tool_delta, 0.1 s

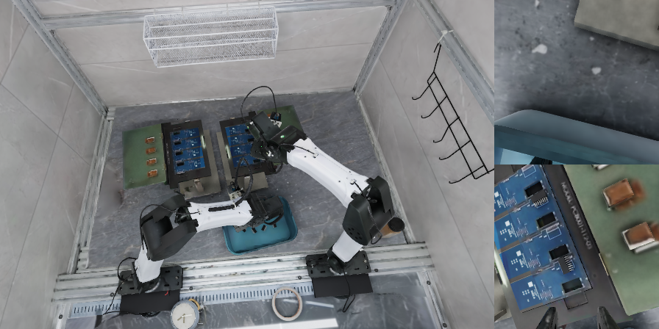R 45 781 468, -12 88 47, 97 21 -15, 29. L -32 944 297, -20 93 32, 87 2 49, 33. Camera 973, -1 88 47, 100 1 0

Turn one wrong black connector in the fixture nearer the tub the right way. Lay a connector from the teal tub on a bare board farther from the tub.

R503482533489475459498 L501500500500500500499
